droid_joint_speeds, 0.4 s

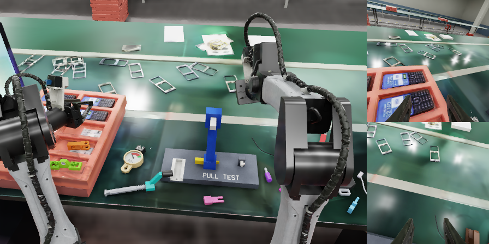R joints 4 101 80 -17 -3 -10, 507 -152 208, 78 11 -62, 22 -97 10, 40. L joints 32 110 54 41 55 1, 465 328 161, 90 -40 -15, -37 -91 20, 48. Camera -262 -45 730, 76 8 -64, 10 -99 0

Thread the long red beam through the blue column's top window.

[-0.22, -0.09, -0.28, 0.16, -0.06, 0.14, 0.57, 0.00, 0.00, 0.00, 0.00, 0.00, 0.00, 0.48]
